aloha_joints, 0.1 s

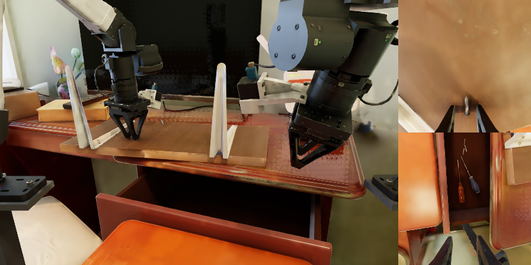R joints 114 86 58 -60 23 44, -46 -141 302, 33 20 -92, 90 -36 25, 31. L joints -41 102 64 -49 0 -9, 238 191 241, 4 -2 -100, -53 -85 0, 28. Camera -436 -8 464, 95 4 -31, 3 -100 -2
[-0.723, 1.776, 1.118, -0.864, -0.004, -0.165, 0.29, 1.996, 1.496, 1.013, -1.046, 0.397, 0.759, 0.33]

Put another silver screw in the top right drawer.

[-0.720, 1.784, 1.106, -0.851, 0.001, -0.155, 0.15, 1.996, 1.496, 1.013, -1.046, 0.397, 0.759, 0.32]
